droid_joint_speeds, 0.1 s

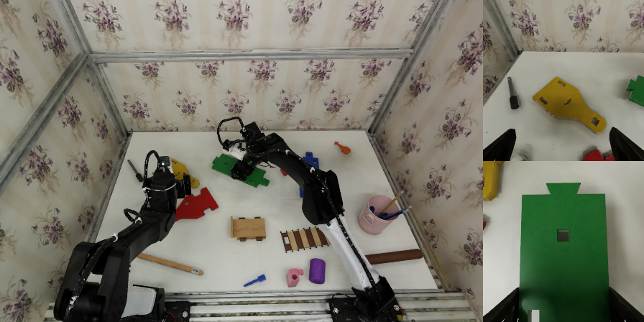R joints 31 153 143 -54 -14 -25, 498 52 52, 25 43 -87, 87 -49 0, 84. L joints -9 77 31 22 -17 -4, 392 293 147, 91 16 -39, 14 -99 -6, 94. Camera -149 59 875, 64 -2 -77, -2 -100 0

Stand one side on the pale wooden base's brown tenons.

[0.00, 0.02, 0.07, -0.04, 0.00, 0.00, 0.25, 0.00, 0.00, 0.00, 0.00, 0.00, 0.00, 0.00]
